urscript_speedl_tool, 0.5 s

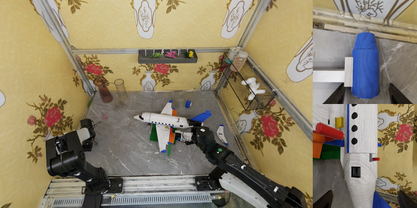R 182 670 377, -29 44 85, 8 -87 48, 92. L -476 825 329, -52 85 1, -16 -11 98, 62. Camera 849, 0 77 64, 100 0 0

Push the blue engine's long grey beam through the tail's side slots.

speedl(in_tool([0.000, 0.000, 0.000, 0.00, 0.00, 0.00]), a=5) # right
rq_move(3) # right
speedl(in_tool([0.000, 0.000, 0.001, 0.01, 0.00, 0.00]), a=5) # left
rq_move(195) # left
